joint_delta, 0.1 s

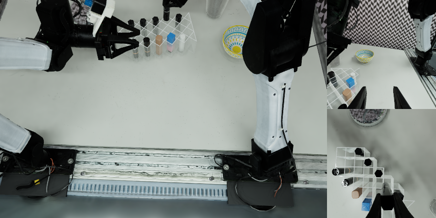R joints 24 124 119 -60 -19 -32, 445 -39 150, 22 44 -87, 87 -49 -3, 19. L joints -19 91 37 43 68 3, 283 44 186, 4 -100 -7, -99 -5 13, 40. Camera -118 -41 699, 38 1 -92, 4 -100 1

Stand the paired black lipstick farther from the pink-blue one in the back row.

R503502499511518505488 L503486490488509504501
